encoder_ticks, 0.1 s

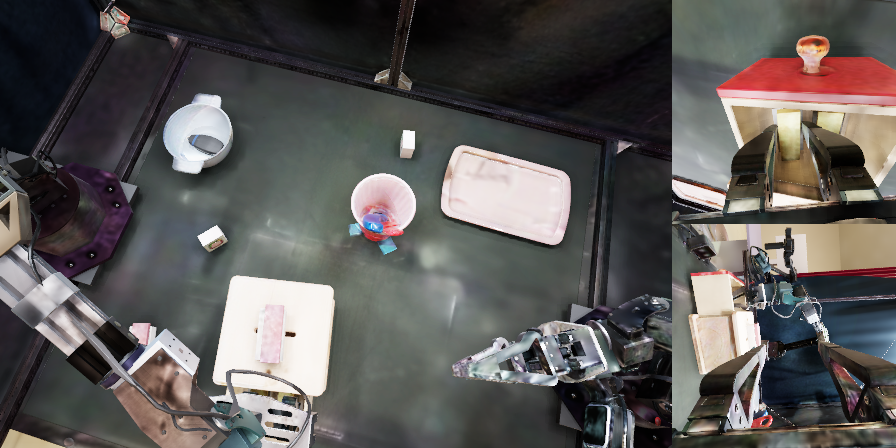R joints -19 -35 77 -62 -61 -50, -72 -185 225, -50 87 -1, 0 1 100, 58. L joints -28 27 -1 13 57 47, -181 13 56, 8 -24 -97, -16 96 -25, 24. Camera -116 -45 723, 32 9 -94, 27 -96 0
1827,1649,2923,1341,1356,1484,58,1735,2352,2039,2199,2692,2588,24

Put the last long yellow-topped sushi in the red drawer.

1827,1649,2923,1341,1356,1484,58,1727,2353,2042,2198,2689,2583,13
